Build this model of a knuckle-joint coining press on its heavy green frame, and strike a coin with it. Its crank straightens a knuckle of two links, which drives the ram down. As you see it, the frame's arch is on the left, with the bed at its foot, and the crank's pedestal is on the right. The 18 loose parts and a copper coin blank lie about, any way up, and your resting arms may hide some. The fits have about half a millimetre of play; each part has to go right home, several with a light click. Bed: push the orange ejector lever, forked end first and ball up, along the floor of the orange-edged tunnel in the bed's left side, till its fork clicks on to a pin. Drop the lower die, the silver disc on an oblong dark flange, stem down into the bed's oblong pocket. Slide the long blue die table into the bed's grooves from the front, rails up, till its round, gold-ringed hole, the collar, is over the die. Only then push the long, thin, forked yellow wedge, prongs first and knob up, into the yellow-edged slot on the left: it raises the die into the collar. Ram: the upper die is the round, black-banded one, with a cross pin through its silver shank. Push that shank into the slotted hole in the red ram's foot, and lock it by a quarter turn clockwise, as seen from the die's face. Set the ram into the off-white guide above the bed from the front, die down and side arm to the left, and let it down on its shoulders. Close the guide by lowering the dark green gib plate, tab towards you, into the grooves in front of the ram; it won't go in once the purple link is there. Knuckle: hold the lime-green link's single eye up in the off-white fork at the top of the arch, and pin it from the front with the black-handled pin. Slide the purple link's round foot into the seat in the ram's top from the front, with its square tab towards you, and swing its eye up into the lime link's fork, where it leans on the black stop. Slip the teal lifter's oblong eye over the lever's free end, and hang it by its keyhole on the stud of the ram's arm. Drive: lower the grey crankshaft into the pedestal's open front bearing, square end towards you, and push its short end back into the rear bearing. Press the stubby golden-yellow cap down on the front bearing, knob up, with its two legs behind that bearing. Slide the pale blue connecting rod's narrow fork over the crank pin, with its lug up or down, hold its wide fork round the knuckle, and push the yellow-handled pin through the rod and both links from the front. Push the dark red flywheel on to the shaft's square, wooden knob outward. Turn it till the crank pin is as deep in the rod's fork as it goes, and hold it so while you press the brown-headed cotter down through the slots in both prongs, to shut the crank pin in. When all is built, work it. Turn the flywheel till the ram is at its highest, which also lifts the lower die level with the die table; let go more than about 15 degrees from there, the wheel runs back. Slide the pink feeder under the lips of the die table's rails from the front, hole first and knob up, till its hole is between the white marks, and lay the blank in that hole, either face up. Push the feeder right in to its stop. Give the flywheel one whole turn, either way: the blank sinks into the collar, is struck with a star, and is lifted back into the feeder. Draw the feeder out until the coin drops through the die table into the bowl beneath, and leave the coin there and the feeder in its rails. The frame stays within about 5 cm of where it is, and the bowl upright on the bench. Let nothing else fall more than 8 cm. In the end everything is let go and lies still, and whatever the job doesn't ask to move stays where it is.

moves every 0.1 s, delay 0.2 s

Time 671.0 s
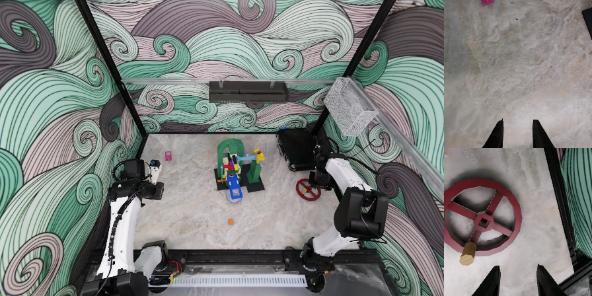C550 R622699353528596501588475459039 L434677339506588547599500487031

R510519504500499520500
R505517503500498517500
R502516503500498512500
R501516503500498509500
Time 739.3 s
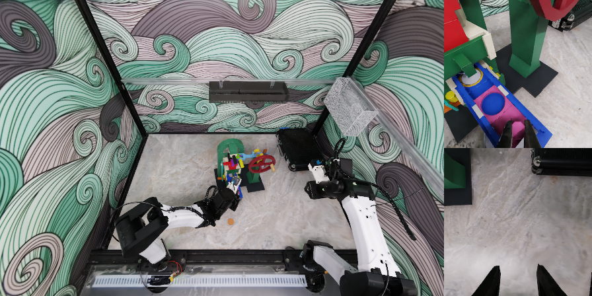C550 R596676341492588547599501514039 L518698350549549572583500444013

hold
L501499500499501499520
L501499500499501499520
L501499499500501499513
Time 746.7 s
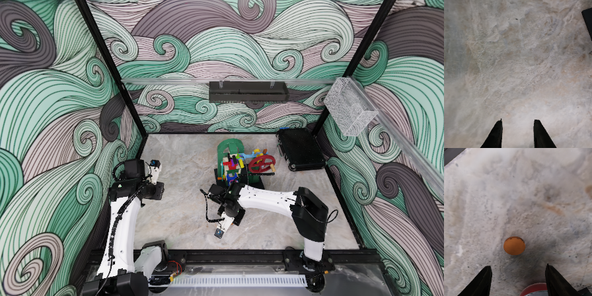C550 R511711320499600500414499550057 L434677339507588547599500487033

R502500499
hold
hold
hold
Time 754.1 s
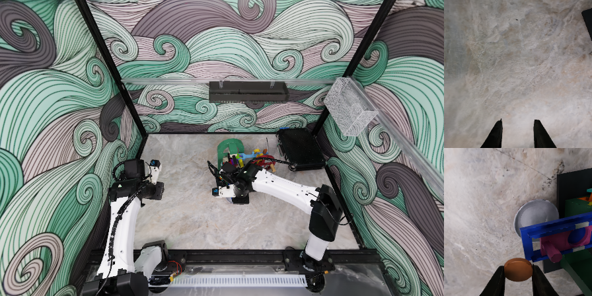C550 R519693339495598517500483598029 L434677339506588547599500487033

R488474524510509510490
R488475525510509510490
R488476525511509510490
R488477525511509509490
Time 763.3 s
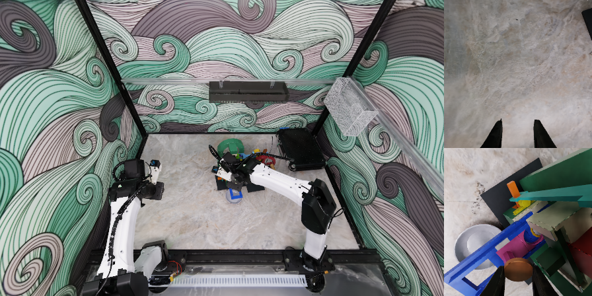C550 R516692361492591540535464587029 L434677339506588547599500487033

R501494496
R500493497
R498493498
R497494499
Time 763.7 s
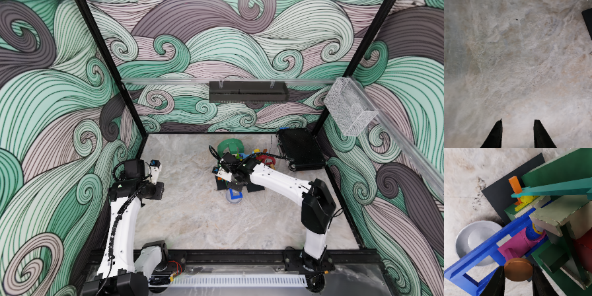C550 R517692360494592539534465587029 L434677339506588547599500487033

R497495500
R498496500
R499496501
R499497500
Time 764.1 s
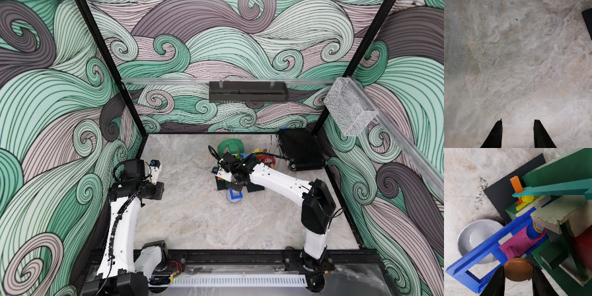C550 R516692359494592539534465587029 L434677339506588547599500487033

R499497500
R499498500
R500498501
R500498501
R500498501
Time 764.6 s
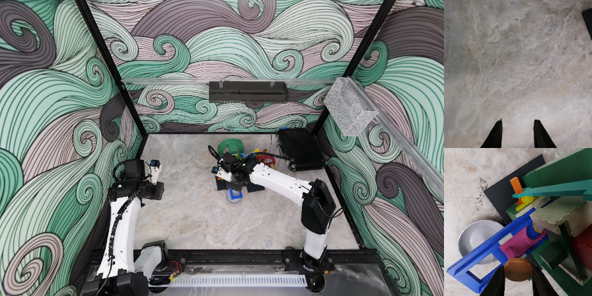C550 R516692359494592539535465587029 L434677339506588547599500487033

R500498501
R500498501
R500498501
R500498501
R501499502
R502501503500501501490
R502503503
R502505502
R501507501
R502509501
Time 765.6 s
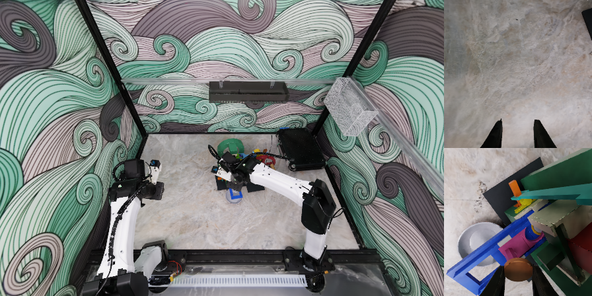C550 R515691360493591540535465587029 L434677339506588547599500487033

R502511501
R503512500
R503513501
R503514501
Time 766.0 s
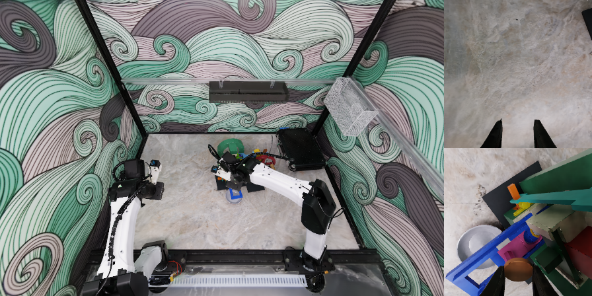C550 R515691360492591541535464586029 L434677339506588547599500487033

R503515501
R504517501498500498490
R504516500498500498490
R504515500498500498490
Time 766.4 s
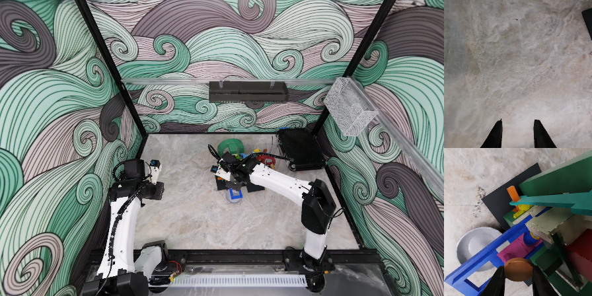C550 R514692361491591541536464586029 L434677339506588547599500487033

R504513501498500498490
R504513500498500497490
R504513501498500497490
R504513501498500497490
R504513501498500498490
R504513500498500498490
R504513500498500498490
R504513500497500497490
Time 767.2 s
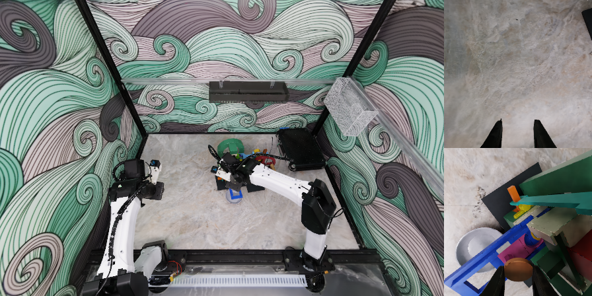C550 R515692361490590542536464586029 L434677339506588547599500487033

R504513500497500497490
R504513500497500497490
R504513500497500497490
R502509499498500498490
R500506498
R499502498499499499490
R498499498500499500490
R499498497499500499490
R501496495
R502495494498500498490
R504493493497500497490
R503493493497500497490
R502492494497500497490
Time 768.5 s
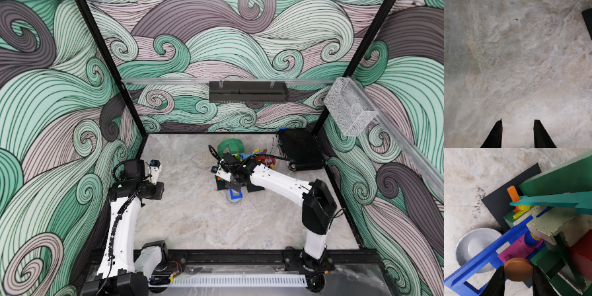C550 R515692361491591542536464586029 L434677339506588547599500487033

R501492495
R501492495
R501491495
R500491495
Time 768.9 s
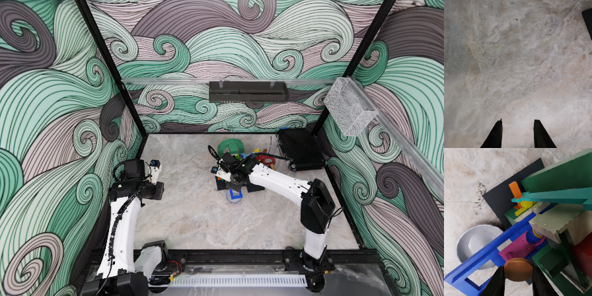C550 R515693360493591540535465587029 L434677339506588547599500487033

R499491497
R497491499
R497493500
R497494500
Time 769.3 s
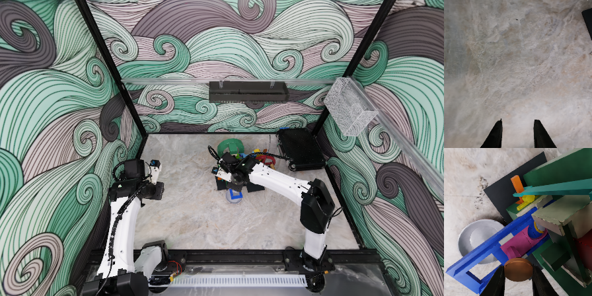C550 R516692359495592538534466587029 L434677339506588547599500487033

R497495501
R498496501
R499497501
R499497500
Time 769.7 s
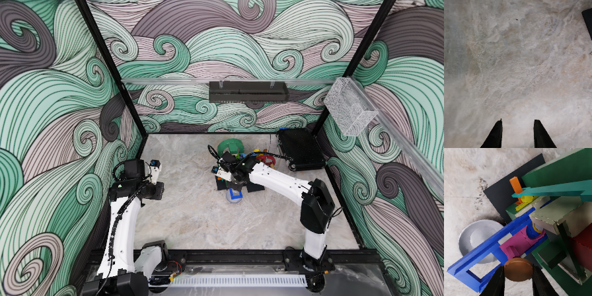C550 R516691359494592538535466587029 L434677339506588547599500487033

R499497500
R499497500
R499497500
R499498500
R499497500
R499498500
R499498500
R499498500
R500498500
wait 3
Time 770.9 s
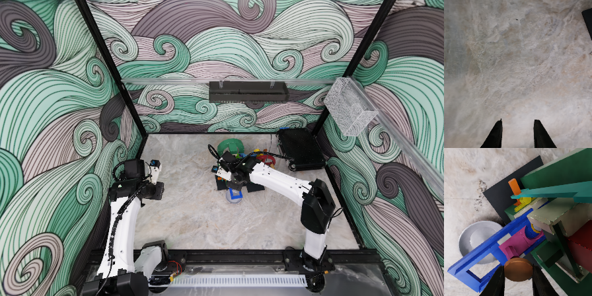C550 R516690360494592539536465587029 L434677339506588547599500487033

R500502500
R501502500
R501503501
R502505502
R502506502
R502508502
R502509502
R503510502500499500490
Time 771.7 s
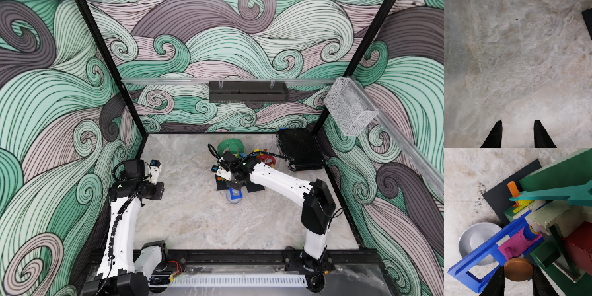C550 R516690360493591540536465587029 L434677339506588547599500487033

R502511501
R502511501
R501507502
R500506503
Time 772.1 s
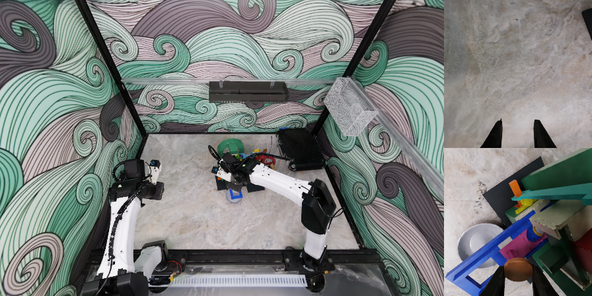C550 R516693360493592540536465587029 L434677339506588547599500487033

R502508503
R502509503
R502511503
R502512503
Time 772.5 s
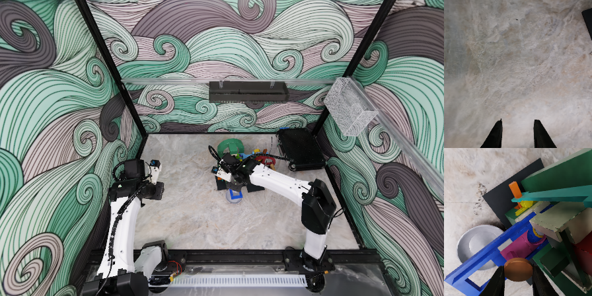C550 R515693360492591541536465586029 L434677339506588547599500487033

R502512503
R502512503
R502512503
R502512503
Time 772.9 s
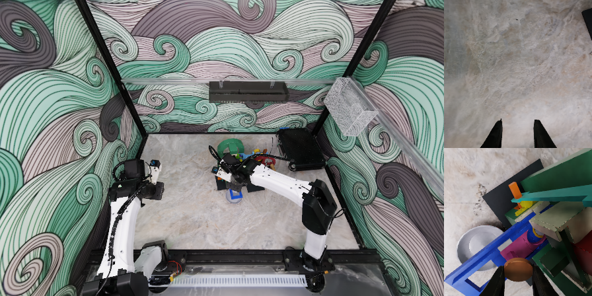C550 R515693360491591541536465586029 L434677339506588547599500487033

R502512503
R502511502
R503511500498499497490
R504511500498500497490
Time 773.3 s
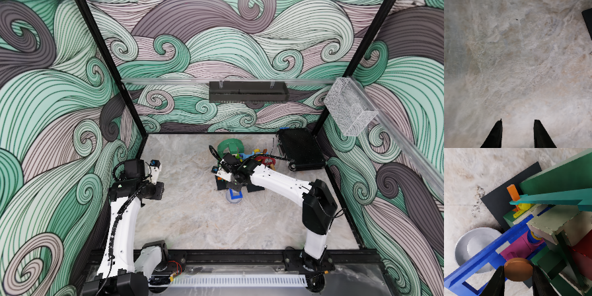C550 R515693361490590542536464586029 L434677339506588547599500487033

R503511500498500498490
R503511500497500498490
R503511500497501498490
R503511500497501498490
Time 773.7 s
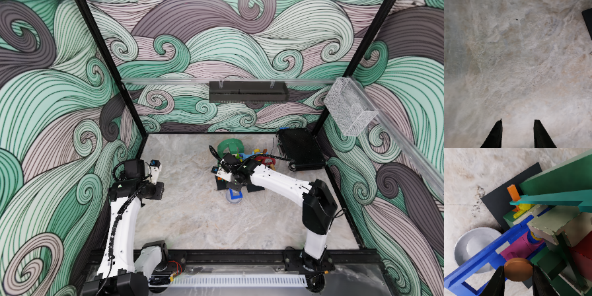C550 R515693361490590542535464586029 L434677339506588547599500487033

R503511500497501498490
R503511500497501498490
R502504497498500498490
R501497495498500499490
R502495493
R504494492497501498490
R505491488497500498490 L505496495500497502508
R505487483497500498490 L510492490500495505508
R506484480 L518502496505493508505
R506480479 L522513505510490510500
R504478482 L512516508509489508500
R503478482 L511510521513489507500
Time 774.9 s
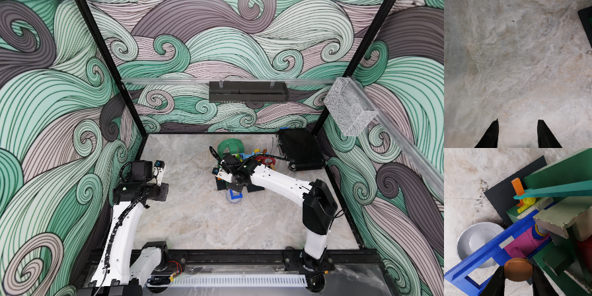C550 R517693359492592539534466588029 L441678337502587550599506485040

R504479482 L513500532520490506500
R504480483 L518499532520494505500
R504480482 L524497532521496504500
R505480482 L527491533523497503500
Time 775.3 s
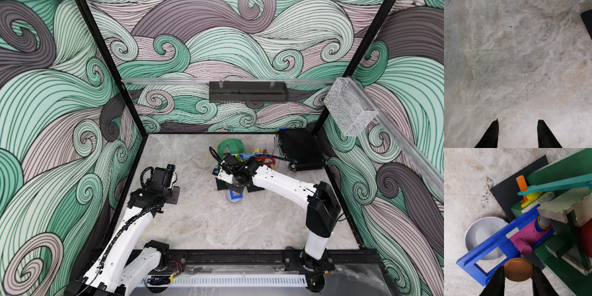C550 R517690356491592539534466588029 L448683341495581558598515488040

R505481482 L529490531522498502500
R511481478 L533488527522499501500
R516482474 L535486524522498500500
R521481471500502498490 L539486520523499499500
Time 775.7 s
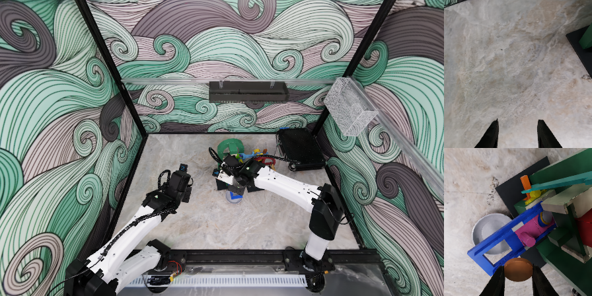C550 R517688353491592539534466588029 L458684348494571571597521488040

R528482474 L540487515522499498500
R535484477500501498490 L540488511521499497500
R543487479499501497490 L541487508520499496500
R532487485 L528488507515497496500
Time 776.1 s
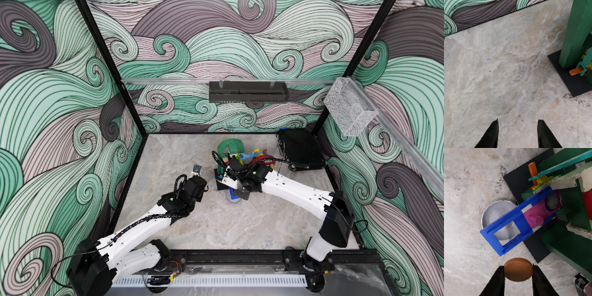C550 R524685345491592538533467588029 L472683351498558582596525485040

R532488490 L527492504513498495500
R534492490500499500490 L530496501513500493500
R540493489 L538501498513503492500
R542489490502499501490 L541508497510506490500
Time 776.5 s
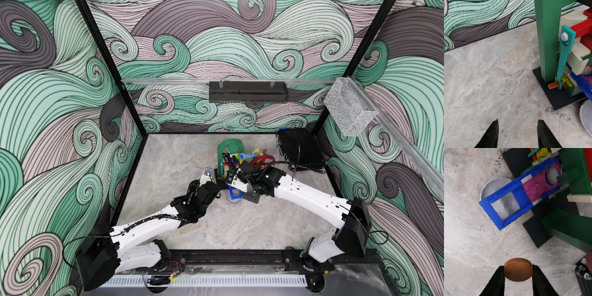C550 R534684342493593537534467588029 L483682352502548588596525484041

R540485491503499502490 L541509500509508488500
R536488490 L533506502507507487500
R531491489502499500490 L528504503506508487500
R518493490 L524500502505508488500
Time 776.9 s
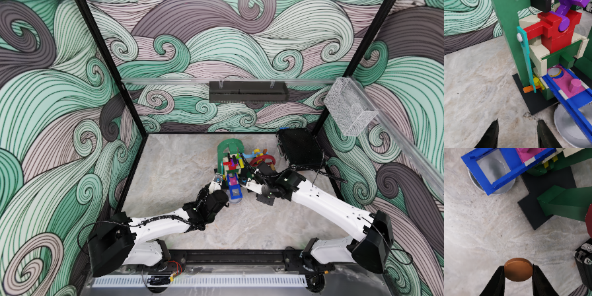C550 R548683341492592539537466587029 L494689351512543590595520478041

R509495491 L521500502504509490500
R504495494 L518500501503508492500
R503495494 L516501501503508493500
R503495494 L514502500502508494500
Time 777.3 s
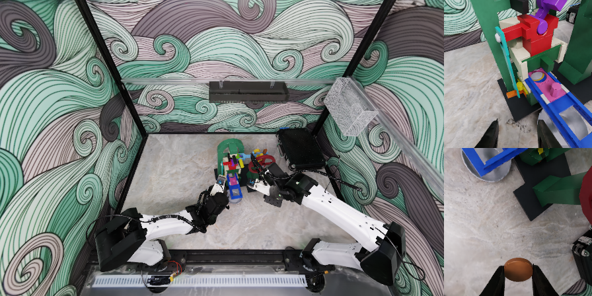C550 R551682340492591541536465586029 L500690351522539589595512471041

R503495495 L513503501502507495500
R503495495 L511502501502507495500
R502495496 L511501502503507495500
R500495498 L510501501503507495500
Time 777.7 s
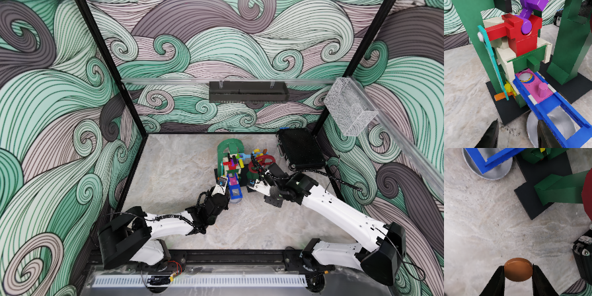C550 R552682339493592540535465587029 L503692351530538588593508465041

R499496500 L510501502503507495500
R499497502 L510499501503507495500
R498497502 L509499502503507495500
R498498502 L509498501503507495500
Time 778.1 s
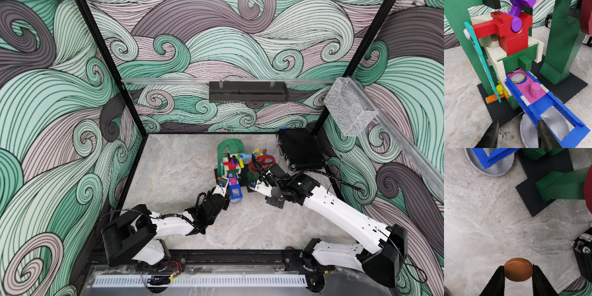C550 R553682338493592539535465587029 L505694351536536586591505460041

R498499502 L509499501503507495500
R499499502 L509499501504508496500
L509498501504508496500
L509497502504508496500
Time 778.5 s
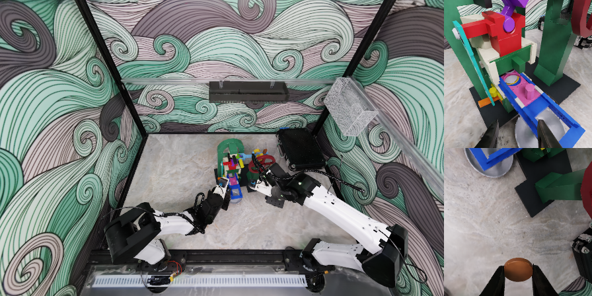C550 R553681338493591540535465587029 L507694351542534584589502454041

L510496502504507495500
L510497503504507495500
L509498503505507495500
L508497504504506496500
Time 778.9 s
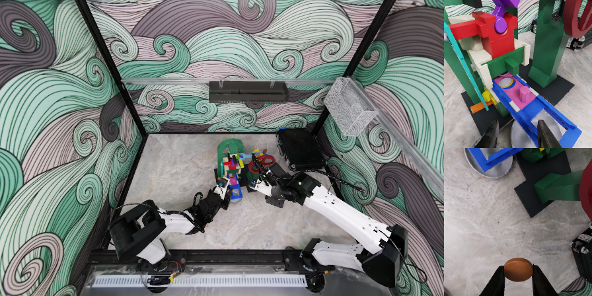C550 R553681338493591540535465587029 L509695352548531582586501449041

L509496505504505496500
L510495506504505497500
L508495506504504497500
L507492505504503497500
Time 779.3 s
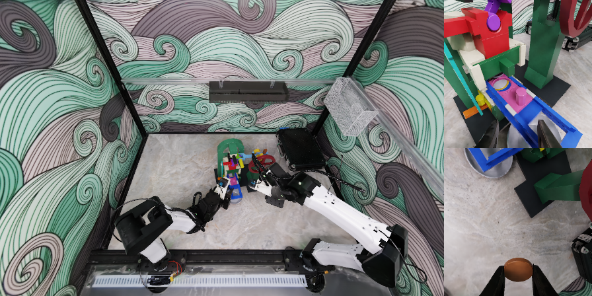C550 R553681338493591540535465587029 L510697353552530580584500446041

L507489504504502497500
L506489503504502497500
L506490503504501497500
L505490503504501497500
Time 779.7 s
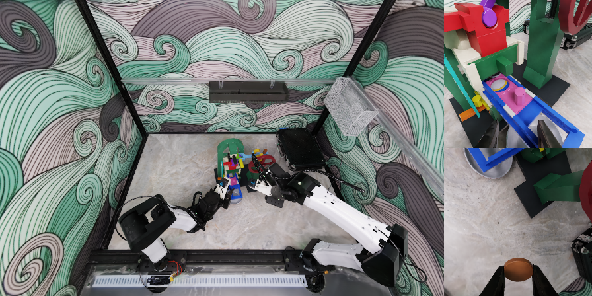C550 R553681338493591540535465587029 L510697354553529579583500444041

L504491503503500498500
L503493502
L502496501
hold
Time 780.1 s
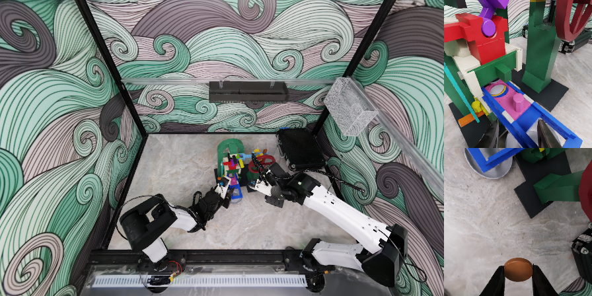C550 R552681338493591540535465587029 L512695355554526580583500444041

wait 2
L502502503
L504504506
L507505509
L506505509
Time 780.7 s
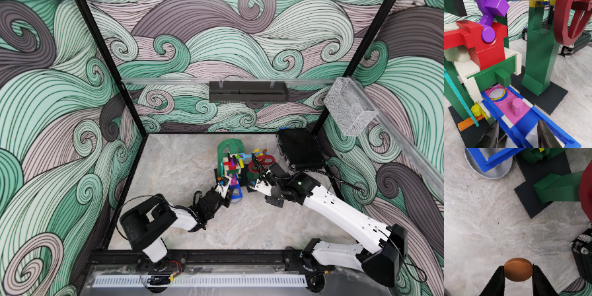C550 R552681338493591540535465587029 L512695356554525580583500444041

L504503508
L503502507
L503502507
L503502506
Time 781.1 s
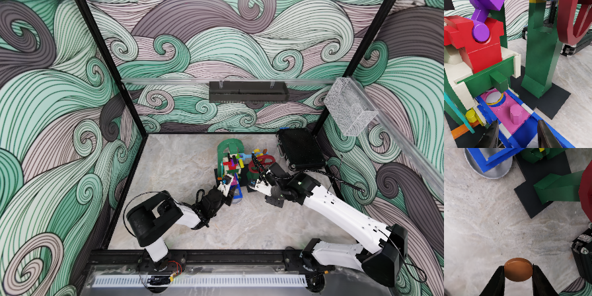C550 R552681338493591540535465587029 L514696358554526580583500444041

L502502506
L502503506
L501503505
L501503505
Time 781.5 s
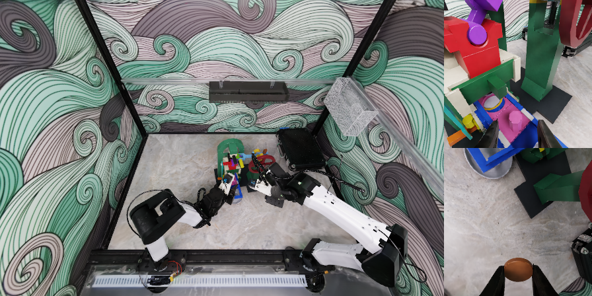C550 R552681338493591540535465587029 L515696360554525580583500444041

L500502503
L500502502
L499502502
L499502501
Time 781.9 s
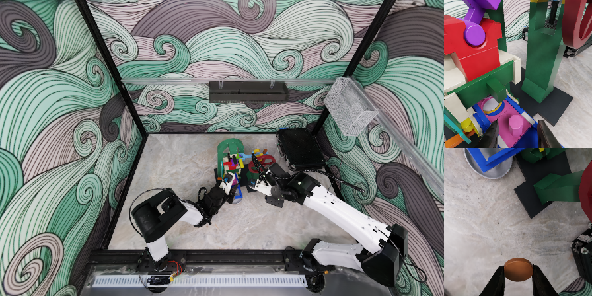C550 R552681338493591540535465587029 L516697360554525580583500444041

L499502501
hold
hold
L500501500500501500460
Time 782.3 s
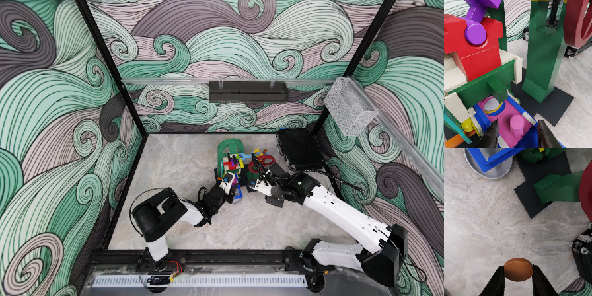C550 R552681338493591540535465587029 L516697361554525580583500444041

L500501500500500500460
L500501500500500500481
L500501500500500500489
L500501500499500500489
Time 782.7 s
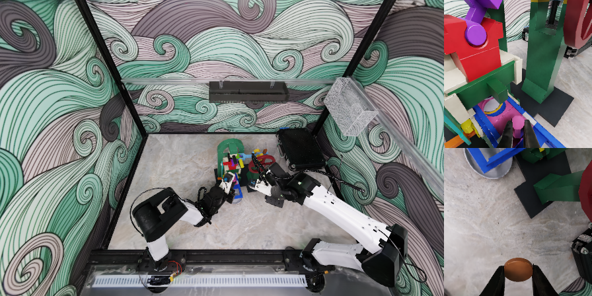C550 R552681338493591540535465587029 L516697361554525580583500444012

L500501499499500500489
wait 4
L501501495499500500509
L502501490
L503501487
L502501485
L501501483
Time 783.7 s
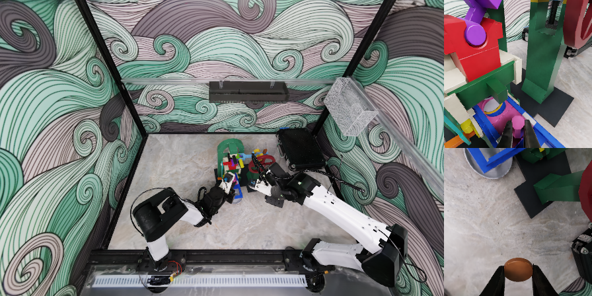C550 R552681338493591540535465587029 L516697360554525581583500445013

L502501481
L501501481
L501501481
L501500485
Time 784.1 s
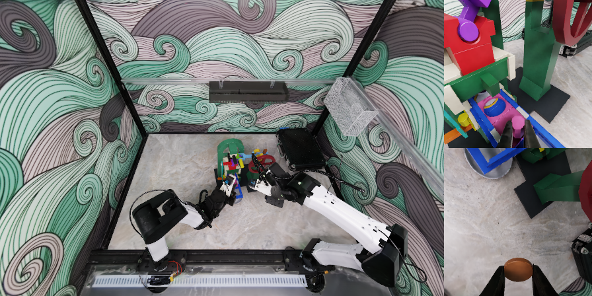C550 R552681338492591540535465587029 L517697357553525581584501445013

L500501486
L500500486
L500500485
L501500485
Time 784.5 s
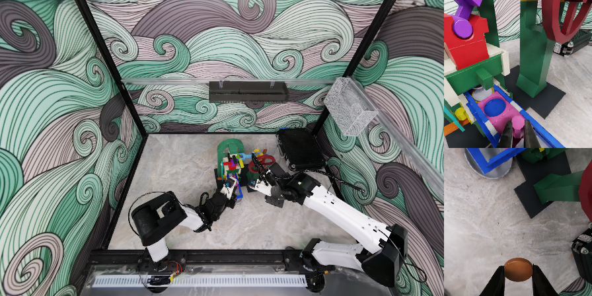C550 R552681338492591540535465587029 L517697354553525581584500445013

L500500486
L500500486
L500500488
L499500491
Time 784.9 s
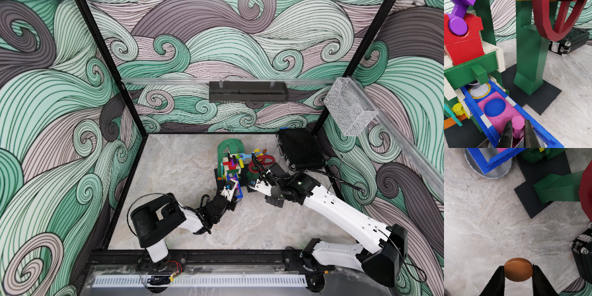C550 R552681338492591540535465587029 L518697352553525581583501445013

L499500493
L499500493
L499500493
L499500493
L499500494
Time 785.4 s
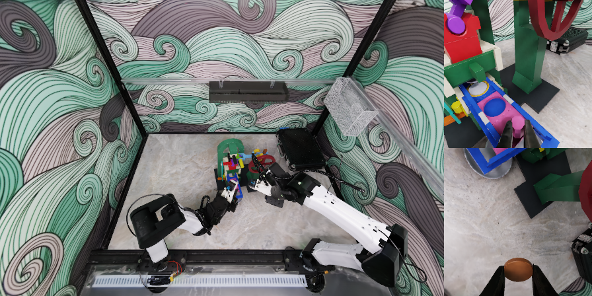C550 R552681338492591540535465587029 L518697351553525581583500445013

L499500497
hold
hold
hold
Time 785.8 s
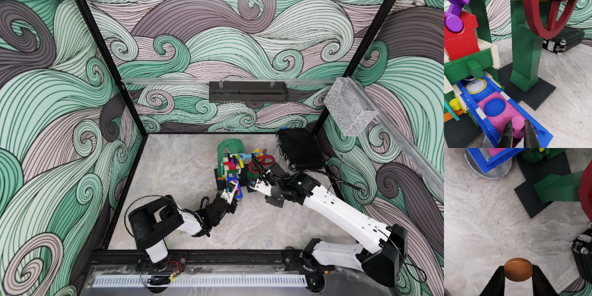C550 R552681338492591540535465587029 L518697349554526580583500444013

L500500500500500500521
L500500500500500500521
L500500501500500500513
hold
